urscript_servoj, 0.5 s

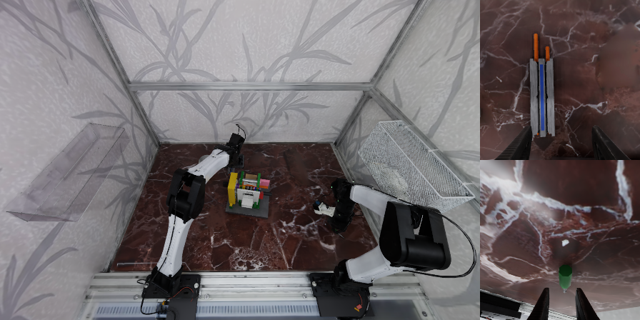R joints -9 94 50 -60 10 -51, 194 -366 34, -25 -14 -96, 67 -74 -6, 27. L joints -25 133 112 -40 -6 -20, 523 79 79, 48 -11 -87, -9 -99 7, 60. Camera -51 61 800, 64 -1 -77, -1 -100 0
servoj([-0.1541, 1.6394, 0.8715, -1.0404, 0.1806, -0.8874]) # right
rq_move(181) # right
servoj([-0.4359, 2.3270, 1.9604, -0.6977, -0.1077, -0.3433]) # left
rq_move(93) # left

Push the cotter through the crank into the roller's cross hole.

servoj([-0.1400, 1.6306, 0.7908, -0.9088, 0.2030, -0.8689]) # right
rq_move(183) # right
rq_move(91) # left
